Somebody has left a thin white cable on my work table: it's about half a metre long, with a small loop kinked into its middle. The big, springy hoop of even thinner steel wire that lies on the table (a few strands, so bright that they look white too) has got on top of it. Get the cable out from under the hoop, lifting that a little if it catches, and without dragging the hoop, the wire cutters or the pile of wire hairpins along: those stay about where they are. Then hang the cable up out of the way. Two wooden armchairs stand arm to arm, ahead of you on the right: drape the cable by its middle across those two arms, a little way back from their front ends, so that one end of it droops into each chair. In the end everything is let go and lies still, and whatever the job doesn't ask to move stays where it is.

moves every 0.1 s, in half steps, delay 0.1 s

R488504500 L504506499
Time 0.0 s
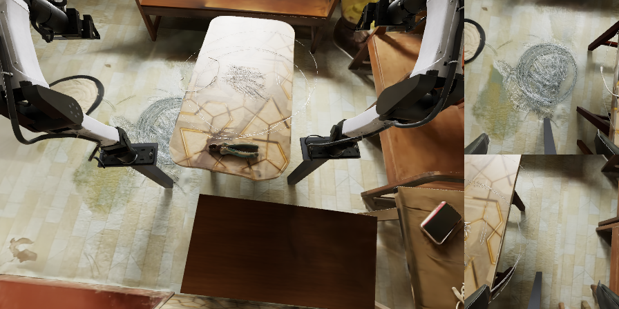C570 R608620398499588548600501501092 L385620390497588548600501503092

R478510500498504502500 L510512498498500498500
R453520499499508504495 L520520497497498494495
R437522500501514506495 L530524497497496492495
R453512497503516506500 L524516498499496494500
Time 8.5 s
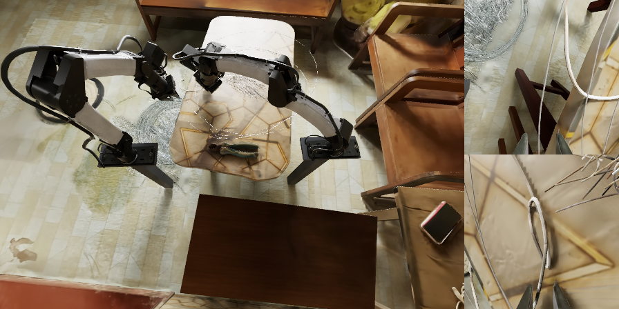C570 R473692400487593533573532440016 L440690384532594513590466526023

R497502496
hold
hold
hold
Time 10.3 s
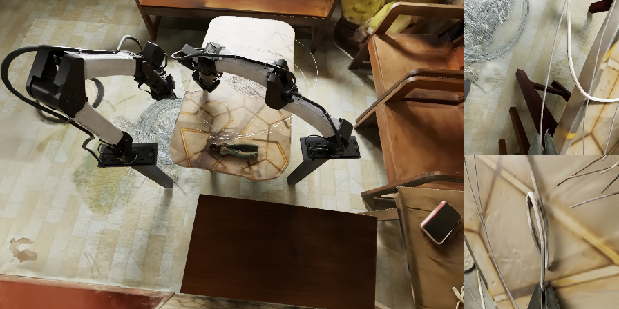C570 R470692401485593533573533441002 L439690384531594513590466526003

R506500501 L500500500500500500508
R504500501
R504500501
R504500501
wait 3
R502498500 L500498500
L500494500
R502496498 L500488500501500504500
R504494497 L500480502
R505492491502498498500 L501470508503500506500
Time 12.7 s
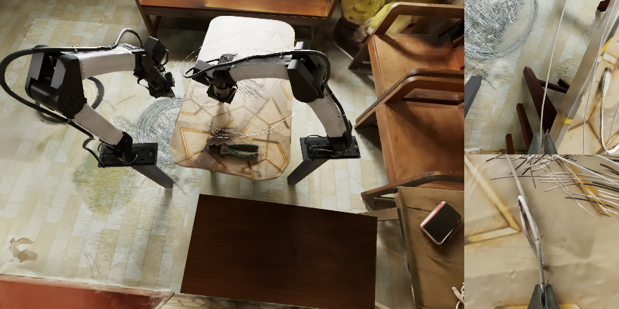C570 R489691383493594532592518466003 L438685383525596512593473526003

R541466455512462496500 L505486507
R543462463514462498500 L505492503
R543460467514462500500 L504496501
R544456473514462500500
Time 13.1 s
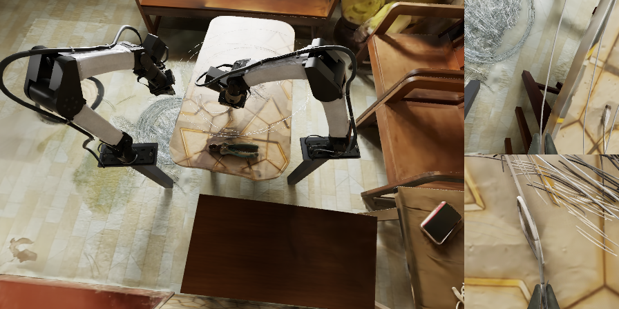C570 R500689376493594533598513482003 L439683385525596514593472525003

R545452479514462500500
R538440486514466500500
R533432491514470502500
R522414497513478504500
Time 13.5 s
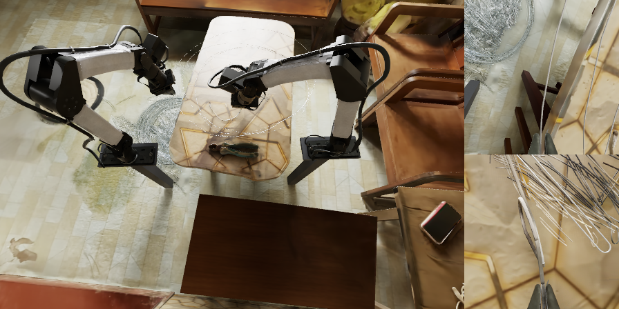C570 R510684373491593535599510499003 L439683385525596514593472525003

R518404499509486505500
R505420503509492507500
R488408512508496513500
R482394513508496513500
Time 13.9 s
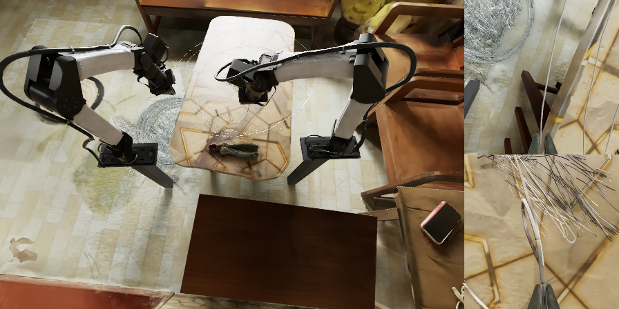C570 R516675371492593535600506507003 L439683385525596514593472525003

R480384515508498515500
R480378517511498517500
R487380518513500516500
R491384520512500514500
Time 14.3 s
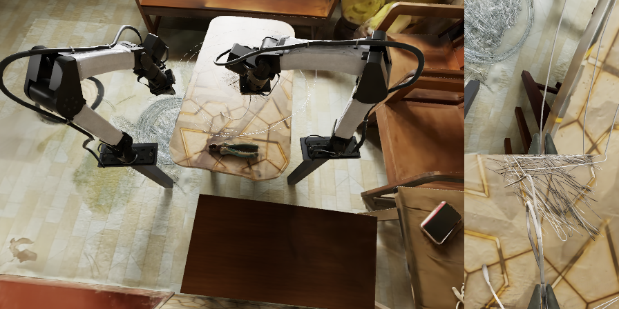C570 R517662373493594535600504508003 L439683385525596514593472525003

R500384524516502512500
R507388529519504507500
R509396531521504507500
R500422526519502507500
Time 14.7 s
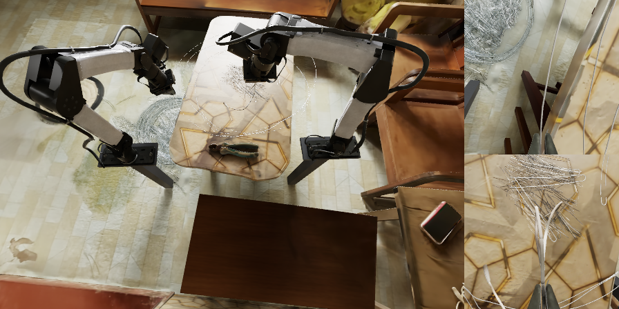C570 R520648375495592538600502507003 L439683385525596514593472525003

R502436526519502505500
R506444525519502503500
R506446525517504503500
R504450524517504503500
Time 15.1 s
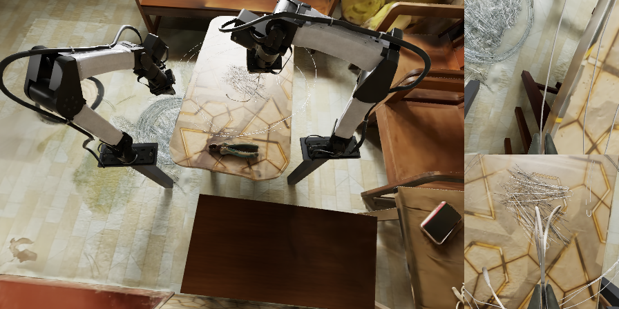C570 R523640378498590543600500506003 L439683385525596514593472525003

R499456520515502504500
R497464517513502504500
R497468517513502504500
R495470517513502504500
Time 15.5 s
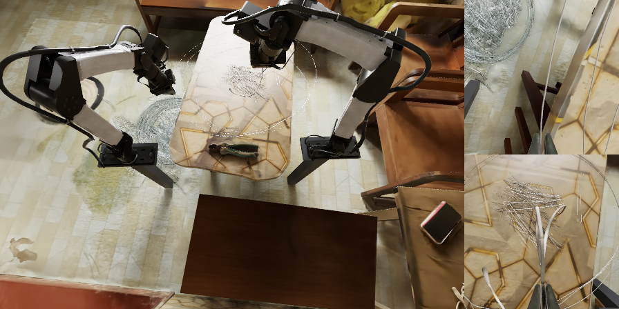C570 R525636380500589547600498504003 L439683385525596514593472525003

R497468517512502502500
R496468515511502502500
R492474513511500504500
R488478512509500507500
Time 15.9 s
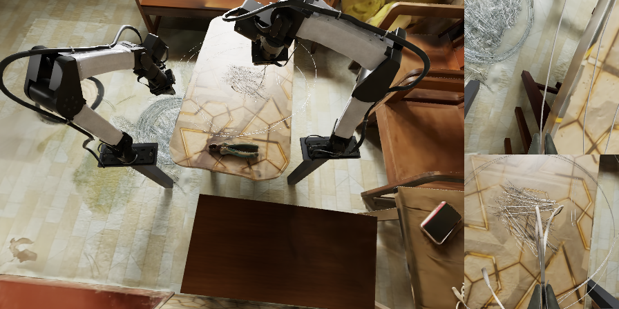C570 R527634382502587548600496504003 L439683385525596514593472525003

R489482508507500507500
R489482508507500507500
R489482506507500507500
R489482506507500507500
R488484504507500505500
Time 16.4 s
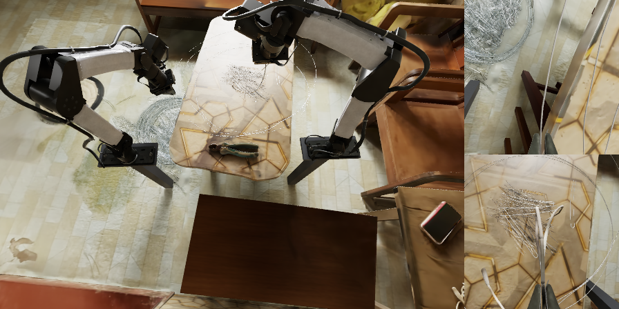C570 R527634382502587549600495504003 L439683385525596514593472525003

R490488504505500505500
R492494501
R494498499
R496498499
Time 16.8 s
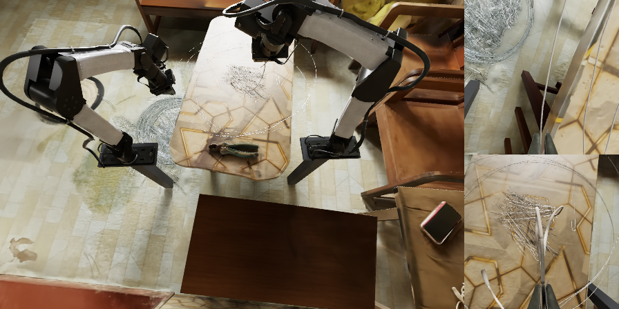C570 R526632383501586551600497503003 L439683385525596514593472525003

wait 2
R507500503 L498506500
R517502505500500498500 L498510500500500498500
R538504510499500494500 L498520498499500494500
R559508515498500490500 L497530496499500492500
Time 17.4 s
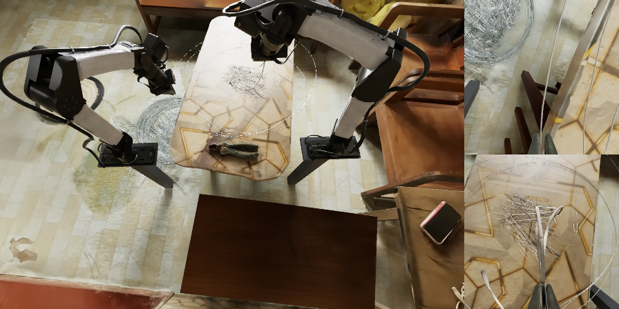C570 R526632384500586552600498503003 L440683385526595515592471525003

R582510521500500488500 L494542487495500493500
R593510524500500486500 L488548478489500496500
R580508518498498486500 L487542480489500498500
R580510518497498484500 L487540482489500498500
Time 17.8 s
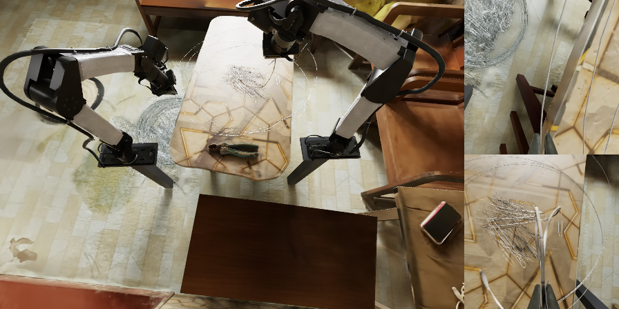C570 R537633388505585552600494501003 L441685386529594518591467524003

R582516519497496484500 L487540482489500498500
R595518521497496482500 L487540482489500498500
R571512511498496486500 L489538480490500500500
R568512509498494486500 L489536482490502500500
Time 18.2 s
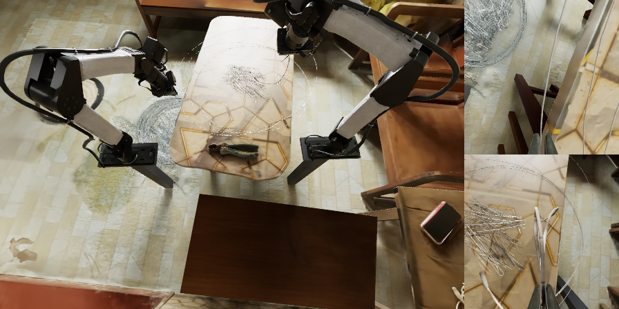C570 R549634392510585552599488500003 L441686386531594518591466525003

R573516515495494485500 L489536482490502500500
R592520520495496483500 L489536482490502500500
R568516509496496486500 L487534482490500500500
R568516505494494487500 L487532482490500500514
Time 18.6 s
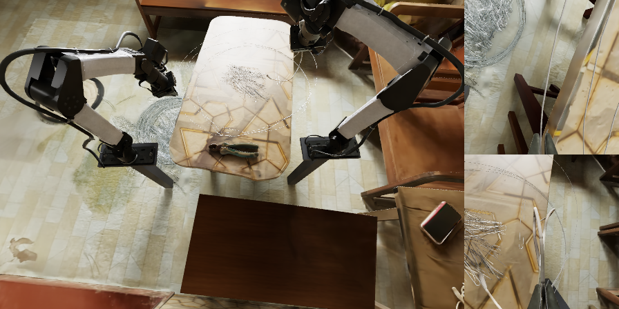C570 R560635397515584552598483499003 L441687386531593517591465525003

R573518511494494485500 L487532482490500500500
R588522516494496485500 L487532480490500502496
R562520506494494487500 L487528482492500501495
R561520504492492487500 L492516491496502501511
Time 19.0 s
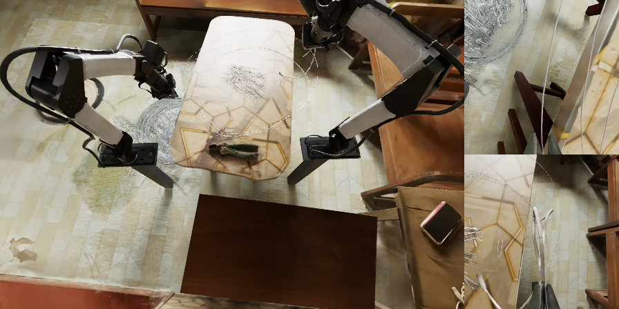C570 R572635401521582553597477497003 L440689385532594515590465526007

R568522507492492487500 L493512493496500503513
R585524513492494485500 L497508494
R559522503492492489500 L499506494
R557522501490490489500 L499506494498500502509
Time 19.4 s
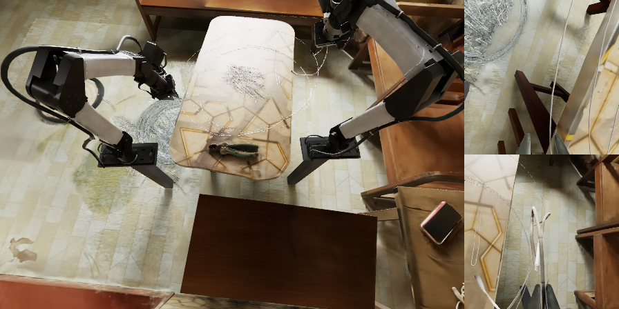C570 R583636405526581553596471496003 L439690385532594514590465526019

R564524506490492489500 L499506494498500502509
R579526512492494487500 L497506496498500502505
R555524501491492491500 L498504498
R555526499491490491500 L498504498
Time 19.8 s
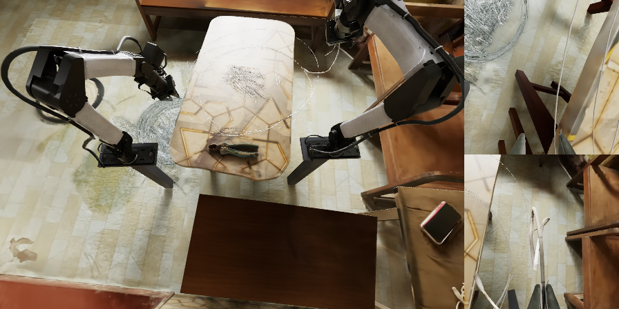C570 R594638409532579552594465496003 L439690384532594514590465526027

R560524507491490491500
R575528510490492489500
R549526502491492491500
R549534502489490492500 L497498496
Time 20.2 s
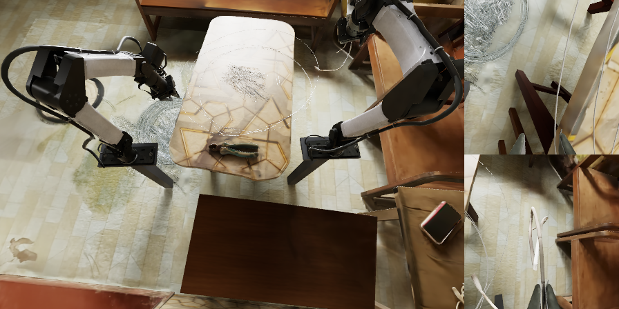C570 R606638412536577553592460495003 L439690384532594514590466526028

R556538507489492492500 L497496496
R575542510488494490500 L495492497
R547542503487492494500 L497492496
R545548503485490494500 L495480497
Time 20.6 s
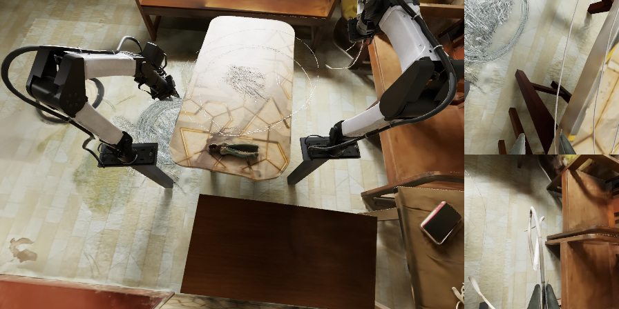C570 R617639416541574553589455494003 L439690384532594514590466526028

R552550508489490494500 L491468495
R568556509489492492500 L489456494
R542554499485492494500 L493460505
R540558500485490494500 L493446517510500496500
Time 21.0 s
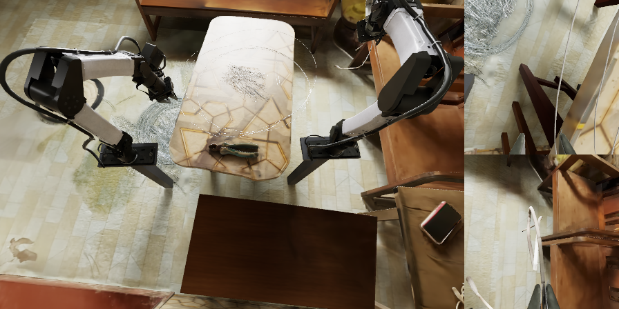C570 R628642419546572552586450494003 L437690380530595509591469527028

R549558504489492494500 L491432522513500494500
R566566506489494492500 L490418528515500494500
R542560497485494496500 L500420540521502491500
R540562496485492496500 L492418542521502493514
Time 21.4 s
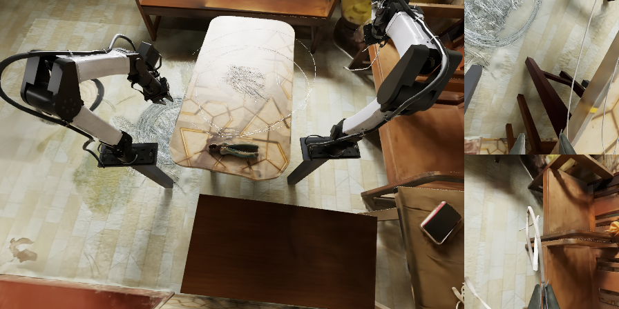C570 R638647421550569552583444494003 L434687378528596505591472529028

R547562503489492496500 L481414533519502493514
R561572502489494494500 L475404534521502491507
R538568496488492498500 L488414538523502490500
R538568496488492498500 L486412537521504491516
